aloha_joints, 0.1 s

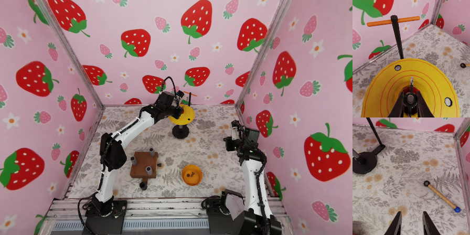R joints -17 55 47 -35 -17 -16, 290 -348 207, 74 7 -67, 9 -100 0, 30. L joints -38 126 121 -31 3 2, 478 -85 250, 61 -55 -57, -67 -74 0, 18. Camera -126 -56 898, 64 0 -77, -1 -100 -1
[-0.671, 2.194, 2.112, -0.540, 0.051, 0.034, 0.19, -0.298, 0.967, 0.812, -0.615, -0.292, -0.280, 0.32]

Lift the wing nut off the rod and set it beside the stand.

[-0.671, 2.193, 2.124, -0.548, 0.050, 0.035, 0.16, -0.298, 0.967, 0.812, -0.615, -0.292, -0.280, 0.32]
